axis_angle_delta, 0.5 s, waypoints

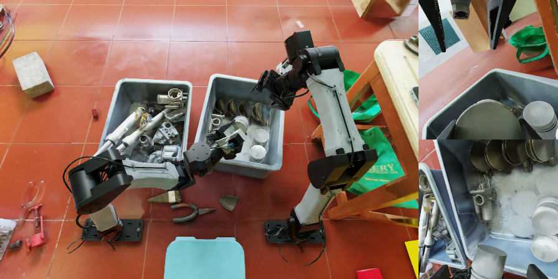R 357 -179 283, 23 43 -88, -32 -82 -48, 71. L 281 -105 222, 74 -67 1, -59 -65 -48, 55. Camera -121 -12 903, 47 0 -88, 1 -100 1

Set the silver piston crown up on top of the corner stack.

right position: 4.8 -5.8 -2.2; rotation: -0.70 -0.52 0.49 15.6; gripper: 7.2
left position: -1.2 -2.7 -0.1; rotation: 0.28 0.96 0.07 18.2; gripper: 1.4
